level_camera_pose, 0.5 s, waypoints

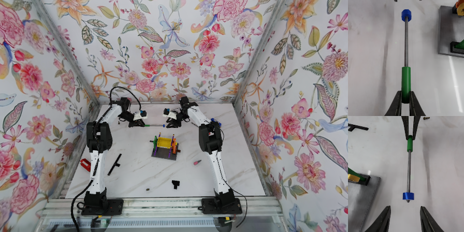R -41 811 597, -76 64 -4, -3 3 100, 42. L -217 827 600, 66 75 0, -1 0 -100, 12. Camera 901, 0 77 64, 100 0 0
R490703399424564496497503600042 L446707400566575500499500400012

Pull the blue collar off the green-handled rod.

R486706400423564496498504600042 L446707400566575500499500400000
